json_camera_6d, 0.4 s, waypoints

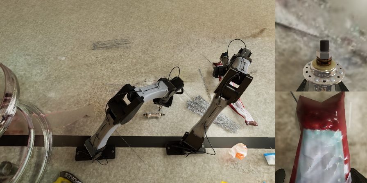R 537 -111 1076, 2 14 99, 100 -8 -1, 92. L 140 67 987, 2 34 94, 96 26 -11, 40. Camera 922, -1 -46 -89
{"right": {"position": [0.537, -0.111, 1.076], "rotation": [-0.077, -0.986, 0.146, 0.997, -0.079, -0.009], "gripper": 0.092}, "left": {"position": [0.140, 0.067, 0.987], "rotation": [0.284, -0.904, 0.320, 0.959, 0.261, -0.115], "gripper": 0.040}}

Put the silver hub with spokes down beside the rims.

{"right": {"position": [0.537, -0.139, 1.023], "rotation": [-0.075, -0.991, 0.114, 0.997, -0.077, -0.017], "gripper": 0.092}, "left": {"position": [0.100, 0.039, 0.912], "rotation": [0.275, -0.914, 0.299, 0.961, 0.248, -0.123], "gripper": 0.000}}
